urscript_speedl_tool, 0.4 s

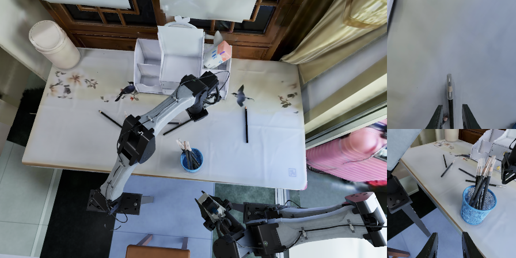R 27 718 -7, -64 42 64, 71 -1 71, 30. L 10 837 326, 2 100 0, 49 -1 -87, 25. Camera 885, 0 95 30, 100 0 0

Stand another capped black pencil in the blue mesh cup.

speedl(in_tool([0.000, 0.000, 0.000, 0.00, 0.00, 0.00]), a=5) # right
rq_move(173) # right
speedl(in_tool([0.001, 0.000, 0.000, 0.00, 0.00, 0.00]), a=5) # left
rq_move(184) # left
